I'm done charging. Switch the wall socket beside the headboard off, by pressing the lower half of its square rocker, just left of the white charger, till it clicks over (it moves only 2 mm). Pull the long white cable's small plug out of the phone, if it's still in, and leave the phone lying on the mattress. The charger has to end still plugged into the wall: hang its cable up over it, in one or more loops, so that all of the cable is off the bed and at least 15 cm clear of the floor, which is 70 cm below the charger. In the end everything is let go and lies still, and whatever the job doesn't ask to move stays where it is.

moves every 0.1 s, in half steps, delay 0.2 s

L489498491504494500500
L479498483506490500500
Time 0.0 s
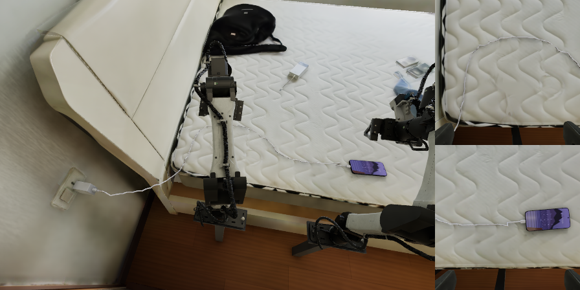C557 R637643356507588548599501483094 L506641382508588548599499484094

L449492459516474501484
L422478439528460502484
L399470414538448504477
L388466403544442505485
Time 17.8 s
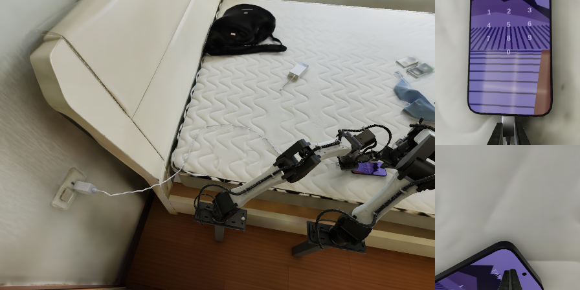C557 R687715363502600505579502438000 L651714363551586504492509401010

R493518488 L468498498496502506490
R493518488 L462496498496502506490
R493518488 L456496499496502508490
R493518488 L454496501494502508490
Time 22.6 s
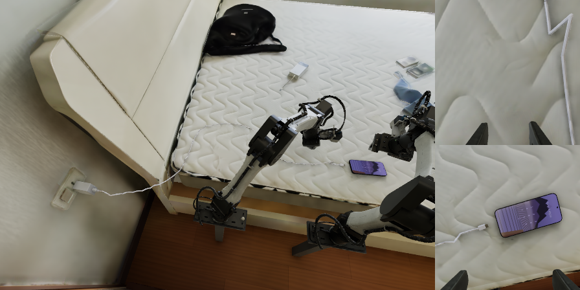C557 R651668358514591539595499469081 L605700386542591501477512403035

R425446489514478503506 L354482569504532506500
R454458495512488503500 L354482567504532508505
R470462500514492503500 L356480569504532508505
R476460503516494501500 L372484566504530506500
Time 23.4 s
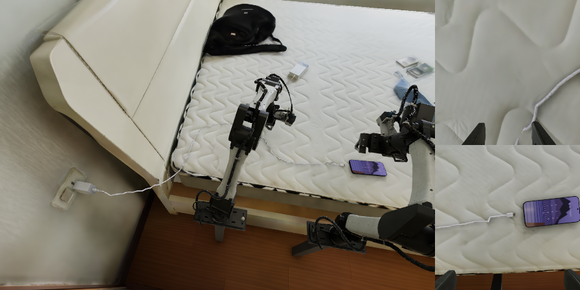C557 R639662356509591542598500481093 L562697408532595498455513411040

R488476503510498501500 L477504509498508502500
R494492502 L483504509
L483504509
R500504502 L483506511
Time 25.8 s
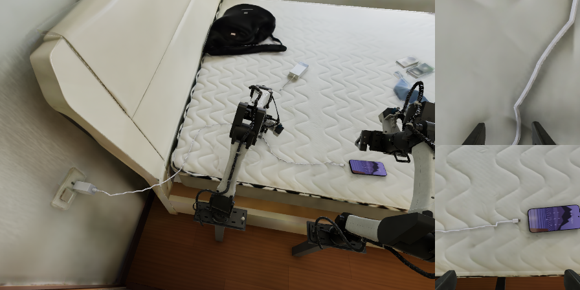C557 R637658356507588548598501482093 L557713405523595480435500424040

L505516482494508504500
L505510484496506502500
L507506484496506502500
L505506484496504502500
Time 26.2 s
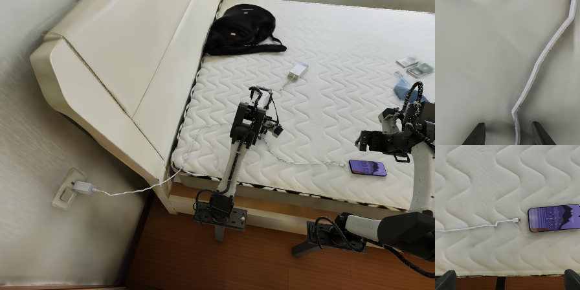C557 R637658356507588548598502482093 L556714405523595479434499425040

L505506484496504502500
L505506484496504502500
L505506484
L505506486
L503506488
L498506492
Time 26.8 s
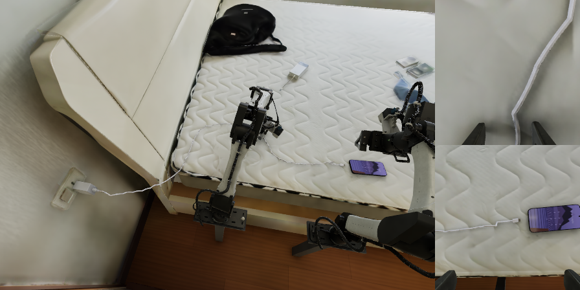C557 R637658356507588548598502482093 L558714404522595478432499426040

L492506496
L490506497
L490506497
L492506494
L496506494
L496506494
L496506494
L496506494
L496506494
L496506494498500502460
L496506494498498502460
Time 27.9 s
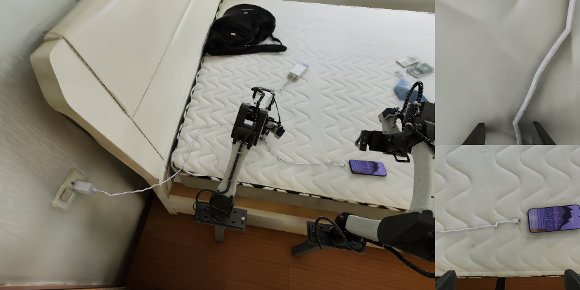C557 R637658356507588548598501482093 L558714403522595478432499427040

L494506496498498502483
L494506496
L496506496
L496506496
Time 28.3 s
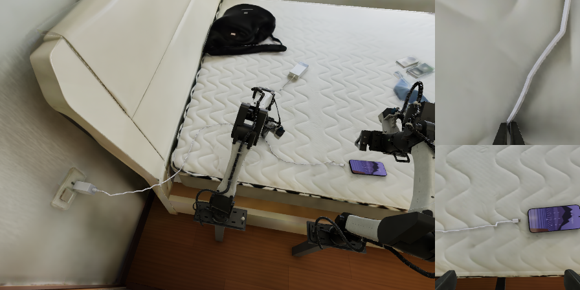C557 R637658356507588548598501482093 L558714403522595478431499427004

L494492496502498502497
L494478494506498500497
L492438494516498495497
L494396502529496490497
L493350512543490483497
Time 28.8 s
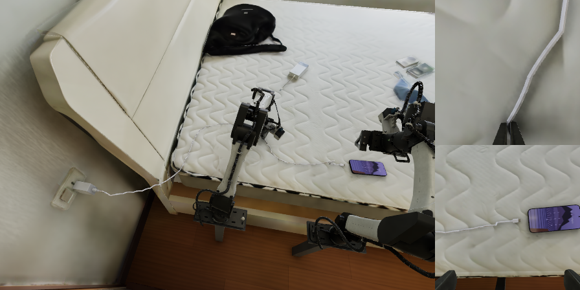C557 R637658356507588548598501482093 L557714400521595476432496427004

L494306530559484474497
L480296535562468468497
L464308534558452466497
L450332529550436463497
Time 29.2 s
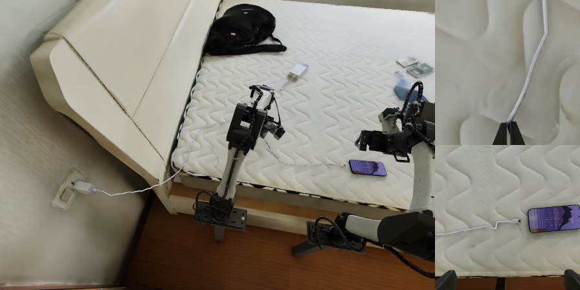C557 R637658356507588548598501482093 L553696396526596490435510425004

L448342527548428461497
L449340525547426457497
L452332527549424455497
L450326527551424455497
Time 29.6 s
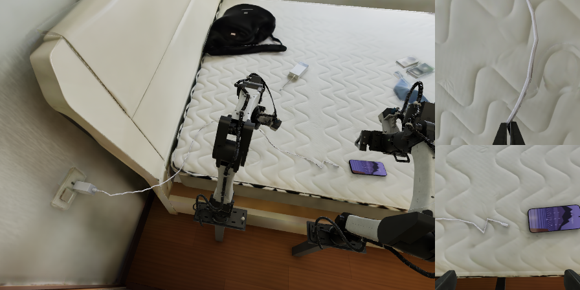C557 R637658356507588548598501482093 L542680393533593514463526411004

L447324525551424455497
L449334525548430459497
L449342523546434463497
L459366525542448469497
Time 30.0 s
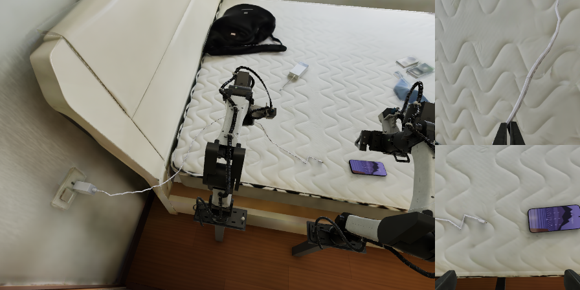C557 R637658356507588548598501482093 L533662392536584540502542409004

L470384526539460476497
L482404527535474482497
L492416529533482486497
L496418528535488490497
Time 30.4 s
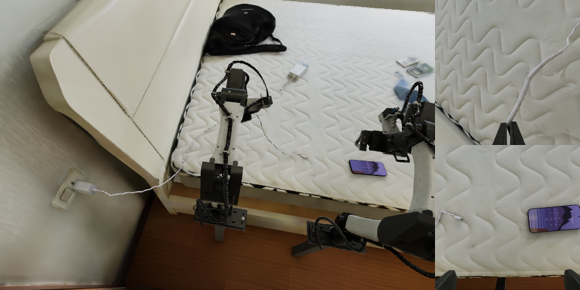C557 R637658356507588548598501482093 L528655392533580551524545414004

L498418526535492490497
L498418526536494492497
L500418526536494492497
L499424524534496492497
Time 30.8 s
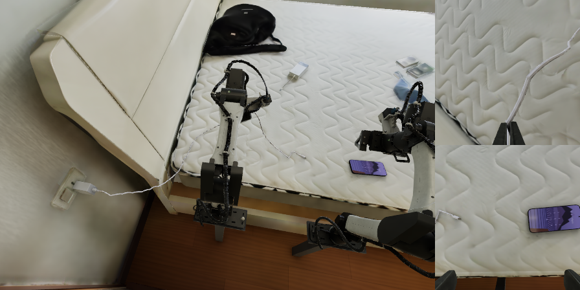C557 R637658356507588548598501482093 L527654392532579552527545415004

L499438524528496494497
L499454524520498497497
L501470520514500497497
L501480514508500500497
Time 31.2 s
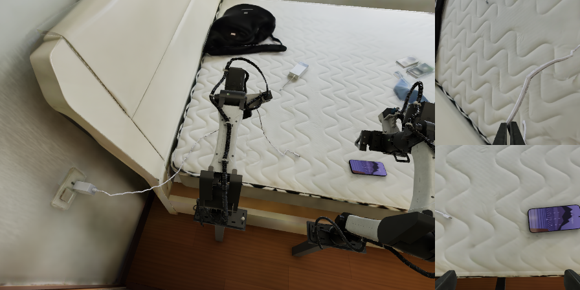C557 R637658356507588548598501482093 L527647393533572561530553421004

L502494508
hold
L502504502
L502508500
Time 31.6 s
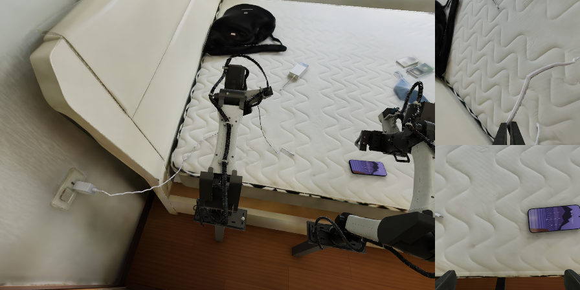C557 R637658356507588548598501482093 L527644395533569565531557424004

L502508500
L502508500
L502508500
L500506500
L500504500
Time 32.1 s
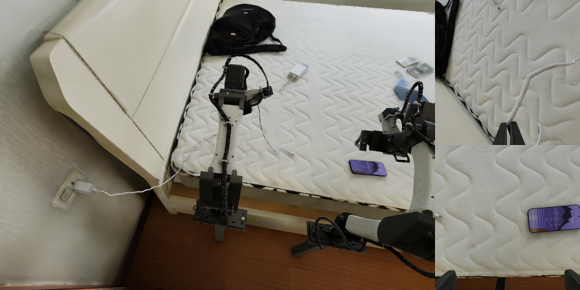C557 R637658356507588548598501482093 L527644395533569564531557424004

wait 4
L492492496502496496497
L486482493504490492497
L465454488507476482497
L445426483510464473497
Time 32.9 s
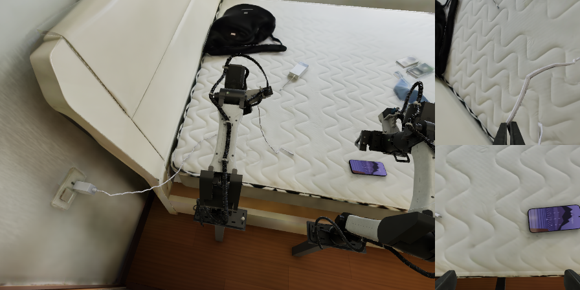C557 R637658356507588548598501482093 L527645396532569564532556423004

L426392474518450463497
L420374465519442457497
L417372459519438451497
L417380459517438449497
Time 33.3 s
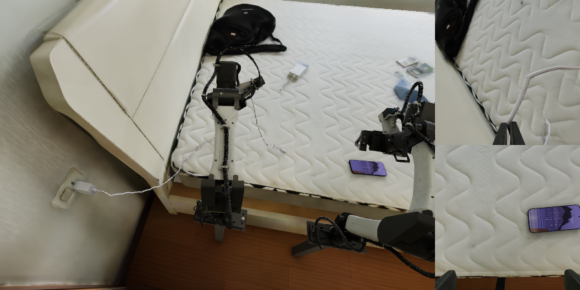C557 R637658356507588548598501482093 L516632395524560576556555438004

L415394455517436449497
L415406451517436449497
L416416441519436449497
L416420433523434451497
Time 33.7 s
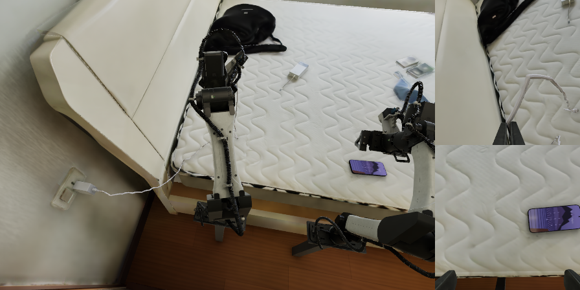C557 R637658356507588548598501482093 L502612392509546588584545468004

L417430421527434454497
L417438413531434456497
L416446405536432458497
L416450403538432460497
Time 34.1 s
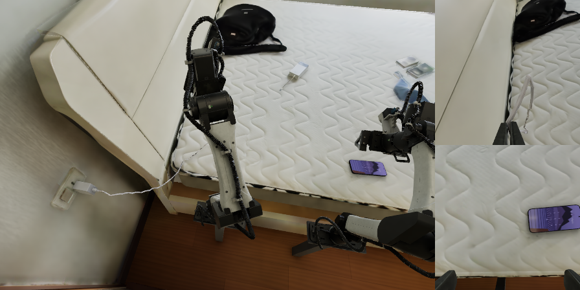C557 R637658356507588548598501482093 L488600382487535593596526504004

L418456407540434462497
L414460411540434464497
L415462417540436464497
L415460415542436465497
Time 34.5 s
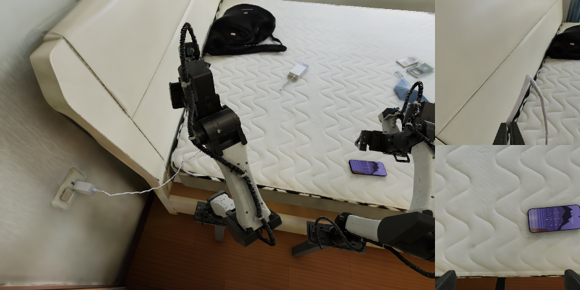C557 R637658356507588548598501482093 L474592367459524588591504542004

L424456408544436469497
L432456408546440471497
L438466408548442473497
L440478407548444473497
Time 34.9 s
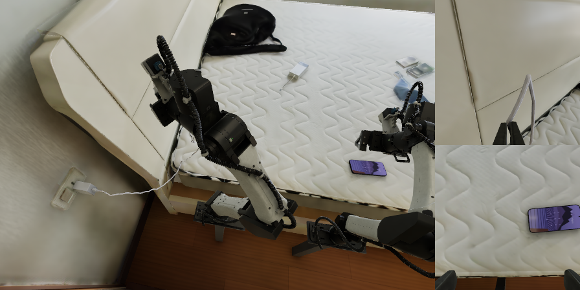C557 R637658356507588548598501482093 L460587351430517569567480572004

L447494411548448473497
L451498411551450477497
L453506411551450479497
L451512411551450481497
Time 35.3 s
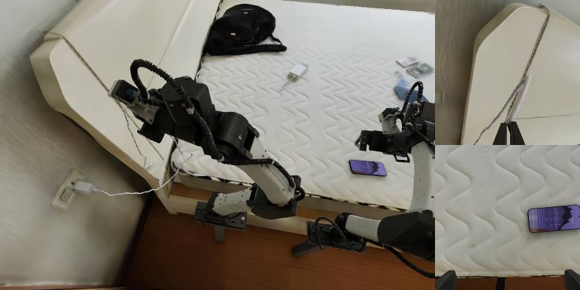C557 R637658356507588548598501482093 L449585333411516542532455584003

L447524415551450479497
L441534419551450477497
L438554428552452473497
L438572428552448469497
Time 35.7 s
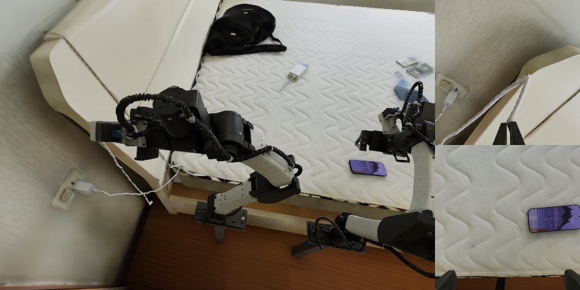C557 R637658356507588548598501482093 L442586318403518518502434575003

L444598437552450465497
L449618447554450459497
L456642463555454455497
L458654474557456450497
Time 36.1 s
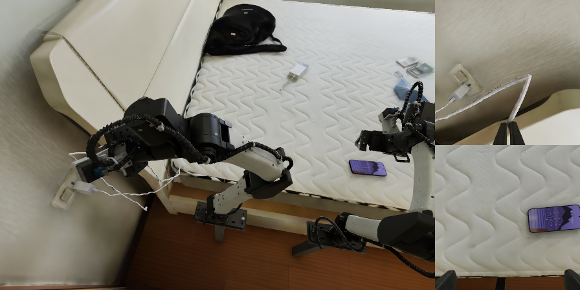C557 R637658356507588548598501482093 L432598309405532503474419553003

L461668484559458448497
L463670490559460448497
L472658496555464453497
L476642497549466457497
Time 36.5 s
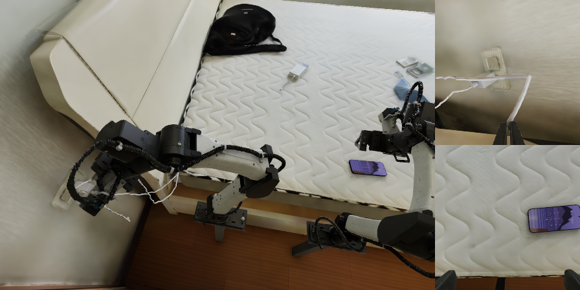C557 R637658356507588548598501482093 L423623305418557498444420521003

L484608501540476468497
L492580502531482476497
L500548504521490487497
L504530506513496491497
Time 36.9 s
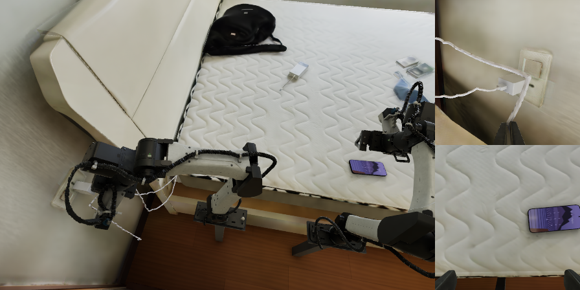C557 R637658356507588548598501482093 L419640304430572499428430497003

L504524504508498494497
L504524504506500494497
L504524504506502494497
L504524504504502494497
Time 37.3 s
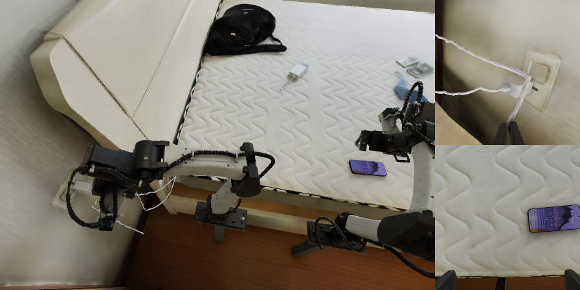C557 R637658356507588548598501482093 L419641304431572500428431492003

L504520502504502496497
L502512502
L500504500
hold
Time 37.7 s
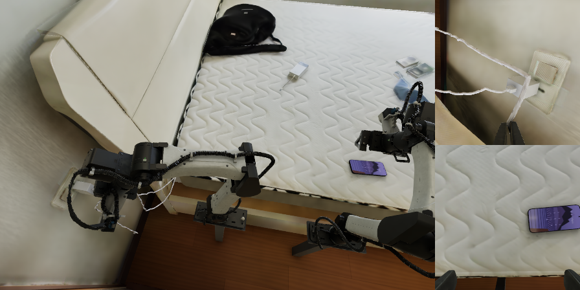C557 R637658356507588548598501482093 L419644305433574501426433491003

hold
hold
L500496500
L500496500
